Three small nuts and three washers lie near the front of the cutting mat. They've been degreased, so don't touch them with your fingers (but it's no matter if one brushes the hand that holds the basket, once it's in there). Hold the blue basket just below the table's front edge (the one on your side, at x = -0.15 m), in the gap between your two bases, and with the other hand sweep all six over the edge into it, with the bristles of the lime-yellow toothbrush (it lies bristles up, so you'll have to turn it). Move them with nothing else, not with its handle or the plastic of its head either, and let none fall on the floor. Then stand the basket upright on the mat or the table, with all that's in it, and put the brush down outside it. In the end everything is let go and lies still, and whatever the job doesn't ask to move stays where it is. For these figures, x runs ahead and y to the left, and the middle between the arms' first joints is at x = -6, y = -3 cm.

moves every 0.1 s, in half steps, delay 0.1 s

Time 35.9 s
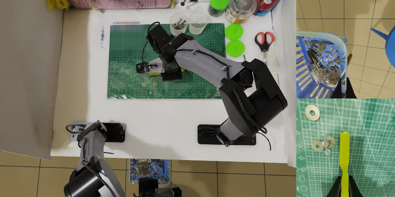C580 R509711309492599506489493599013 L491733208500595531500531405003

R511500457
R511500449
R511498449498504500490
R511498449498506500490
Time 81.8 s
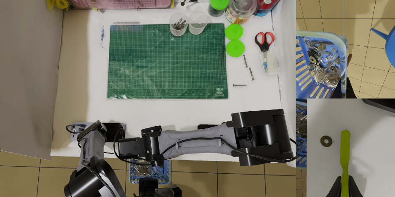C580 R496711245494600506478492597013 L491733208500595531500531405003

R505504469501502496490
R510502456501502494490
R510500452501504494490
R509498462499504494490
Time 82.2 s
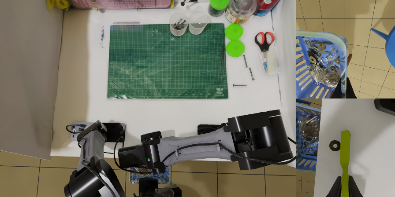C580 R496711239493599508477491597013 L491733208500595531500531405003

R508496466499504494490
R509496470499506494490
R511496468499504494490
R511496470497504494490
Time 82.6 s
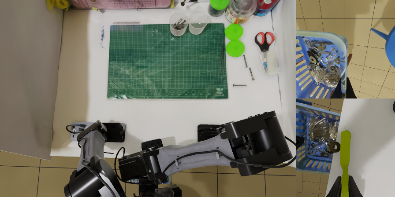C580 R496712234492599509477490597013 L491733208500595531500531405003

R508494478497504494490
R508486486483502493490
R506478491468502491490
R507476493462500491490
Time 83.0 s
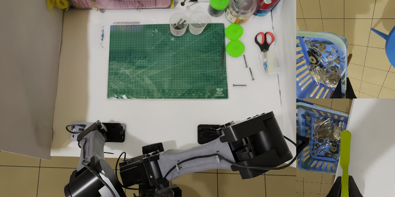C580 R496712233493600505479494598013 L491733208500595531500531405003

R507472495462498492490
R508472488473494497490
R510474486482492499490
R510478486488492500490
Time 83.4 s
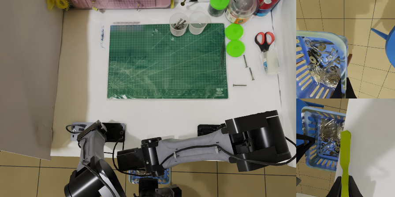C580 R496711233496600492481507598013 L491733208500595531500531405003

R508480490492494499490
R509480492494496499490
R509482494494496499490
R508482497496496499490
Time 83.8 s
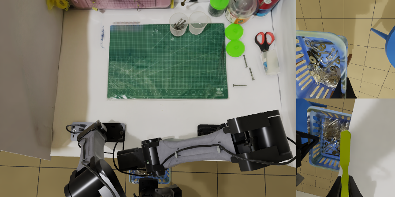C580 R497710232496599490479509597013 L491733208500595531500531405003

R504488497
R500494500
R496494501
R492494499
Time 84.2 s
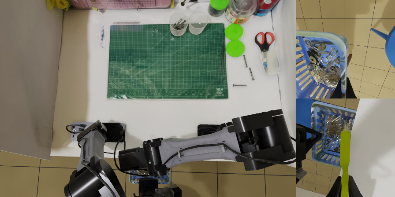C580 R499709232498599489478510597013 L491733208500595531500531405003

R490494500
R490496500
R494500501
hold
